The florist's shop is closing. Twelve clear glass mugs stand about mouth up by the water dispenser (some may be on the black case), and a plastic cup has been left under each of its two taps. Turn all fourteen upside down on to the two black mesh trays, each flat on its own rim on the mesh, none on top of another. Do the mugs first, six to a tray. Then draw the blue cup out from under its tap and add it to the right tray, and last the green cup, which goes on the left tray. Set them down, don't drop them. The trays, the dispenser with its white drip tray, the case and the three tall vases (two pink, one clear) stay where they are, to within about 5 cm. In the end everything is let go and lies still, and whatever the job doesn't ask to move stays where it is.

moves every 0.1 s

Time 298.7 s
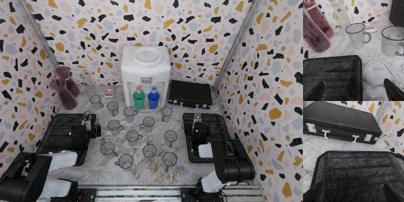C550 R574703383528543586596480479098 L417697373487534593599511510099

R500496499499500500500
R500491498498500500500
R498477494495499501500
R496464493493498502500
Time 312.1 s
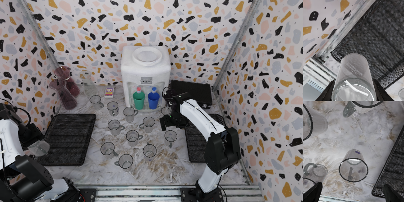C550 R531689361501600505598499518098 L370677331485597518566497575061

R506516484490499496500
R506516483490499496500 L502502499
R506517482490499495500 L502502498
R506514484490499496500 L503502498
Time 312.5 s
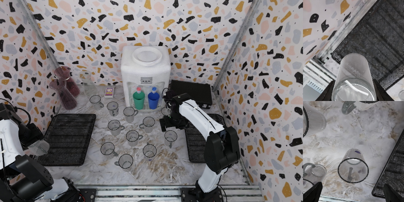C550 R531691360501600504598498518098 L369677332484597519566497575061

R504509488493499497500 L502500498
R504503492496500498500 L502499499
R502500495 L501499499
R502499497
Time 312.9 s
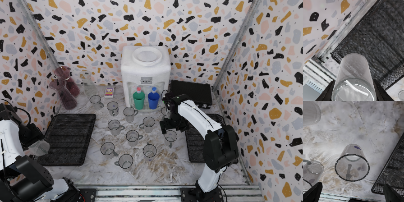C550 R532693357504600497598496519098 L369677332484597519565496576061

R501499499
hold
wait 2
R498509503 L498511502500500501490
R497519506502500501500 L496521505501500502490
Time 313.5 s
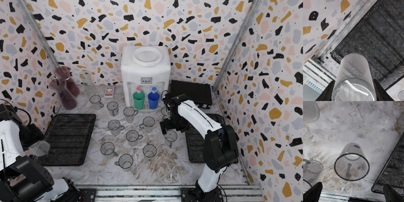C550 R533694356505600497598496519098 L370678332484597519565496576061

R496531508503500501500 L495535507
R495539510504500502500 L492540511503500503490
R495537511504500502500 L491539511504500503490
R494532511504500502500 L491536512504500503490
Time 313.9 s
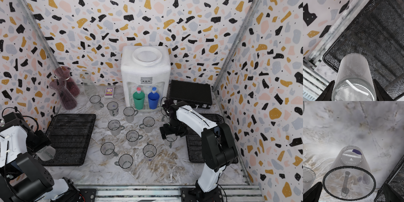C550 R533706355505600495598496519098 L371693331485597517565497576061

R494522512504500502500 L491529511503500503490
R495516510503500502500 L492525509502500502490
R496511508 L493519507
R497508505 L495515505
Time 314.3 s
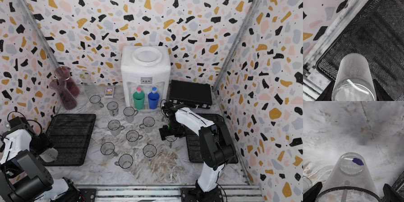C550 R533710356505600496598496519098 L370700332484597518565496576061

R497505505 L496510504
R497504504 L497508503
R497503505501500501460 L497505503500500500517
R497503504501500500460 L498505502499500500517
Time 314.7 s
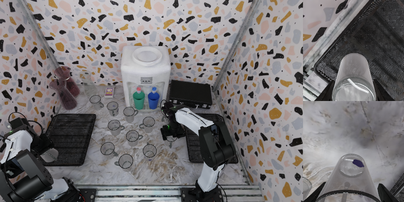C550 R533710356504600497598496519080 L370701332483597519565496576063

R498503503500500500474 L498504502499500499514
R499503503500500500484 L499505500
R499503502500500500484 L500505500
R499503502500500500484 L500505500
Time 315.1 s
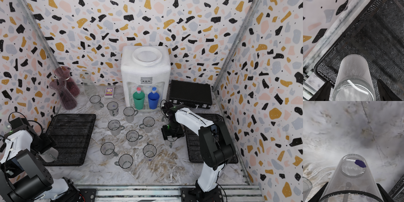C550 R533710356504600497598497519071 L369702333483597520565496576076

R499493501 L501493498
R500483500501500500490 L502481497
R499462498501500502490 L504458505505499498521
R498442496502500504490 L506441511511498497521
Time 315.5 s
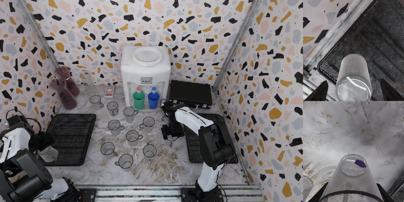C550 R533709356504600496598496519071 L369698334484597519565496576086

R483424498509500519490 L512433537531499493511
R470415497515499534490 L519434558548500488500
R462417495518497545490 L534439561555504481500
R459422496520494550490 L541438559557507478500
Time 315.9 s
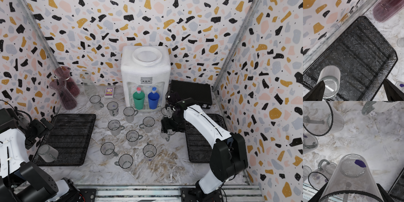C550 R524687357477597509596520521071 L373676349490580559562459567097

R456433497519490550490 L555437547553512475500
R452437498520487550490 L564433537551517474500
R446437501522483550490 L574433525547523474500
R444434502525481550490 L581436516544527474500
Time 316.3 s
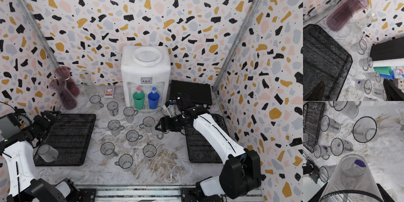C550 R512676355440578515578554532071 L391661357515544588552421531097

R444435502526478549490 L587444504539533476500
R445435502527476547490 L587449494535536478500
R446439500528474544490 L582460482531538482500
R446443498528472542490 L578468474528539486500
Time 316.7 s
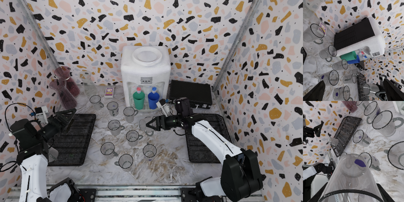C550 R498669356413548513548571551071 L416653356550509586533406491097

R448451496527470538490 L569479466524537491500
R452456494527469535490 L561485461522535495500
R454456492528468533490 L555491460522532499500
R456456489530467531490 L552498460521530501500
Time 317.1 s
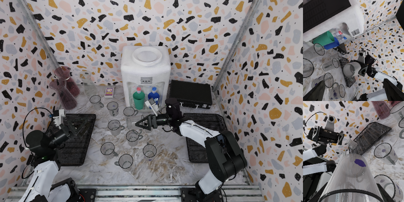C550 R484668356403525497517574565071 L432653348573491567517406470097

R455454490528471527490 L550502481517518503500
R453449494527476523490 L547506502514507503500
R463445496524484518490 L538500507511503502500
R474449497520491514490 L526500509507500501500
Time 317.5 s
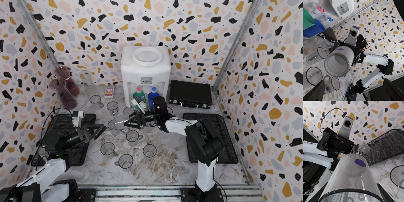C550 R467664355403509476487564576071 L451657344587487547507408460097

R489459497515495510490 L510498509505497501500
R497469498511497508490 L503493506507497502500
R500475499509498506490 L499493505506497502500
R501476498508498506490 L498493504506497501500
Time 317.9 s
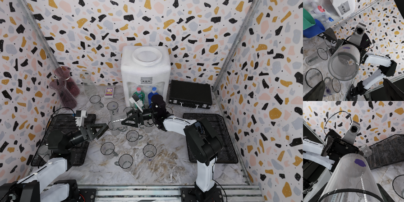C550 R465661355404508474484561578071 L453658345587487548508409460097

R501475498509498506490 L498494504505497501500
R501475498509498506490 L498494503505498501500
R501476498508498506490 L499494502505498501500
R501480498507499505490 L499495501504499501500
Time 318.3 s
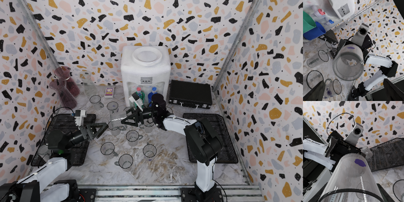C550 R465658354404506473481557580071 L452657346586486549509410458097

R502486498504500503490 L500496500503499501500
R502490499 L500497499
R502492499 L500498499
R501493500
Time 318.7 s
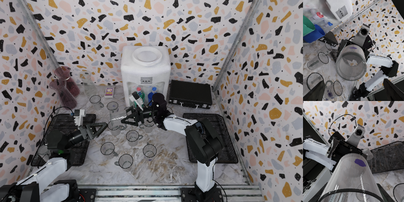C550 R465656354404505473479554582071 L452656346586485549511411455097

R501496500
hold
hold
R500502501
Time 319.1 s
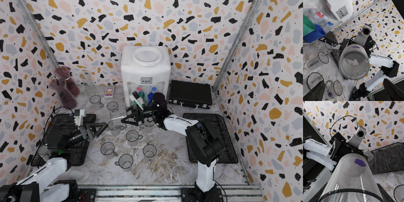C550 R466655354404504473479553582071 L452656346586486549511411456097

R500502501
hold
hold
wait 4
L505496510500499499500
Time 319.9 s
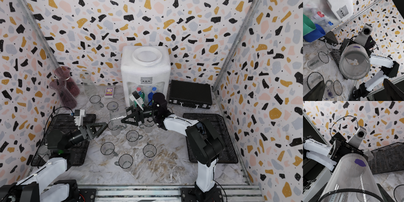C550 R466655354404504473479553582071 L452656346586486549510411456097

L510493520500497499500
L517492525500496499500
L520494526500495500500
L517498519499496500500
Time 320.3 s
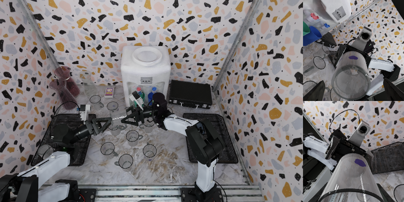C550 R466655354404505473479554582071 L459653351586485548509411455097

L513501515499498501500
L507504509499499501489
L504504505499500501489
L502504502499500500460
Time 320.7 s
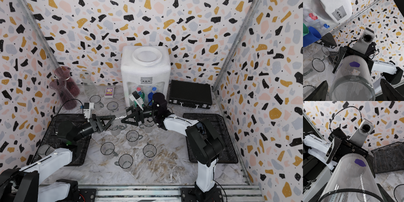C550 R466655354404505473479554582071 L461653354586485549510411456079

L501503502499500500461
L501503502499500500478
L501501501500500500484
L501502501500500500484
L501501501500500500484
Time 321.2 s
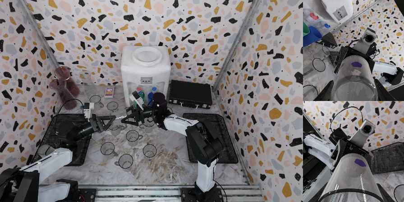C550 R466655354404504473479554582071 L461653354586486549510411456065

R500501501500500500529
R501501501500500500529
R508501501500499500521 L494502493500501500490
R516501502 L487499486502503500490
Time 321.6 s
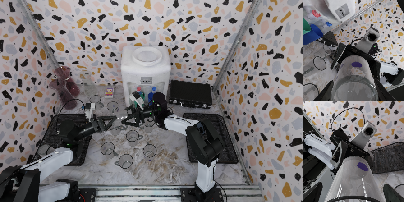C550 R466655354404504473479553582098 L461655354586487549510410458065

R529504506494502496500 L471501484501499502490
R541509510488507492500 L457501485499494504490
R535519510479515484500 L446503502496482510490
R524529508472522476500 L442509519492472516490
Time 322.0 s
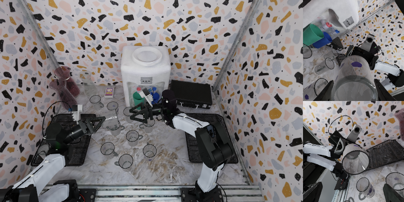C550 R477653359402508483492561579098 L447654353580492560520411460065

R515537501470524470500 L439515526487470522490
R514544495469524465500 L432516527484468526490
R517547489471523460500 L423521520481471531490
R520545483474521457500 L419525511479474533490
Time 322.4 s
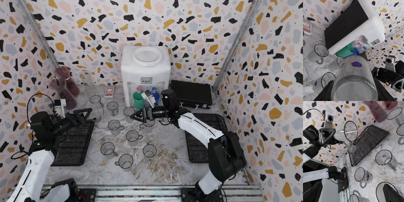C550 R480658360405531500524575562098 L429653362558513581548415479065

R527543475477519452500 L415530506474479535490
R534543469480517449500 L413533503471482535490
R541544463483514446500 L414532500467486535490
R547544459485511444500 L415529496465490535490
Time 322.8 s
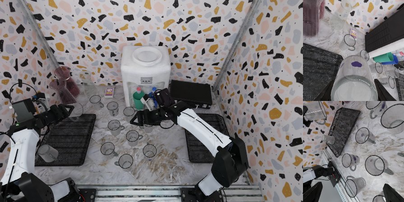C550 R486666354431572509568561541098 L398661369523554581578440518065

R551542457487507442500 L422525491461495533490
R553539457489505441500 L427523486458498531490
R551544460491502440500 L440521474454504527490
R551546461492500439500 L451520463450507524490
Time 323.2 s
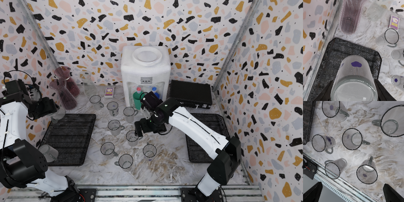C550 R495674343473596507590522537098 L375667372499585553590478536065

R537551468493498454500 L467528465458508516490
R522553477493497470500 L481537471467508509490
R516548483493499483500 L497539477479506501490
R512543487493499489500 L505534487490503497490
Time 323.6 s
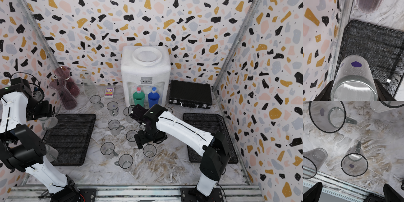C550 R501687336500600502592500539098 L367677367493596526594498534065

R507531491494500493500 L507521492496501496490
R504521493496499495500 L506510495
R504515493496499495500 L504500498
R506515492495499494500 L504499498
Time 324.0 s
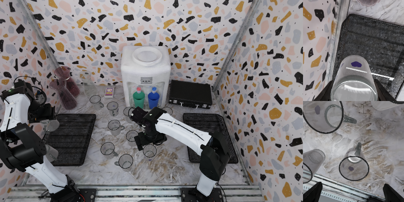C550 R501690336499600503592500539098 L368681366494597524594498534065

R507514491495499494500 L505500496
R507514491495499494500 L505500496
R507513491495499494500 L505500496
R505509494496500495500 L504500496
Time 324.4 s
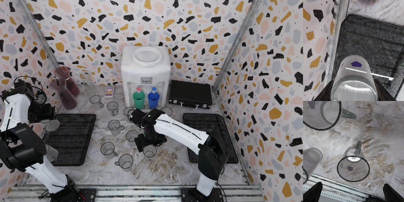C550 R502693335503600500592498539098 L368681366495597525594497533065

R504504496498500497500 L504499496
R503500497 L503499496
R502499498 L502498496
R502499499 L501497497
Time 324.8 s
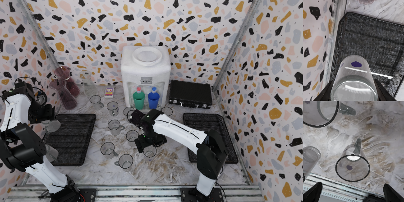C550 R502693334505600498592496540098 L369682366496597524594496533065

L500496498
L499497499
L499498500
hold
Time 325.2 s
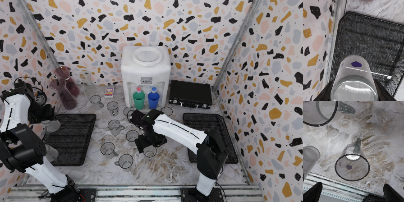C550 R503693334505600498592496539098 L369681365496597524594496533065

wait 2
R498509502 L498510504501500501490
R496519503501500502500 L496520506502500502490
R494532504 L495534507
R492540506502500503500 L493542509503500502490
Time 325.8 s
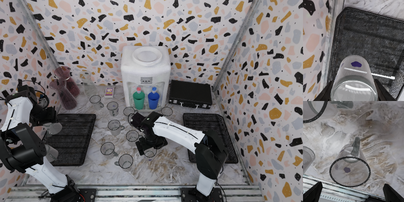C550 R504699333506600497592495539098 L370688365497597523594495533065

R490537507503500504500 L492541511503500503490
R490533507502500504500 L491539512504500503490
R491523507502500503500 L492533511503500503490
R491517506502500503500 L493531509
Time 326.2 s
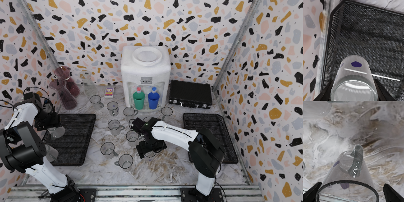C550 R504709334506600497592495539098 L370698365496597524594496533065

R493511504 L495526507501501501490
R495508503 L495523505
R496506502 L496520504
R496505502 L497518503498501499490
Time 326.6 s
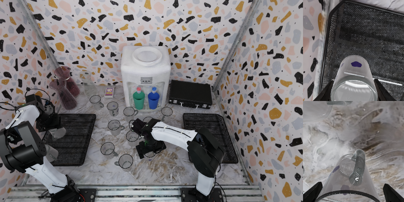C550 R503710334505600498592496539098 L369701366495596526594496533065

R496504502500499501460 L497517502498500499517
R496503502500500501460 L498516502498500499517
R496503502500500501475 L497514502498500499514
R496503502500500501484 L498514500
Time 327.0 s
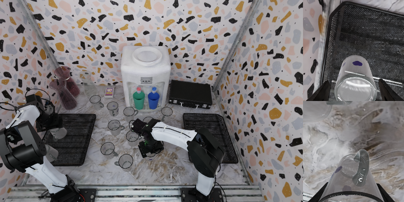C550 R503711334505600498592496539071 L369701366494596527594496533081

R497503501500500500484 L499514499497500499500
R497503501500500500484 L499514499497500499500
R498493500 L500502498497500499500
R498484500500500501490 L501488495
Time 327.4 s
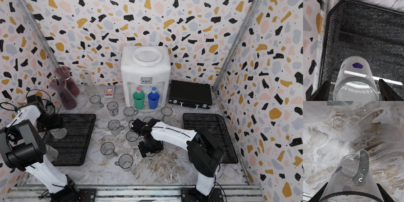C550 R503711334505600498592496539071 L369703366495597525594496533081

R500464498500499503490 L505460500504498497517
R500445496500499505490 L509437506511496495517
R489429498500498522490 L520427524529491487509
R479420499500496539490 L530424537545487480500
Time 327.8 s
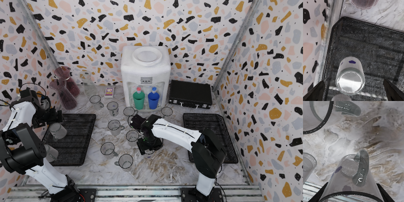C550 R500700334497600498592504539071 L371689371499592539593486535097

R476421501502494549490 L543431533550489472500
R475427505505492552490 L551438527550493467500
R472436506508488552490 L560438515546500464500
R469439507510485552490 L566433506545505463500
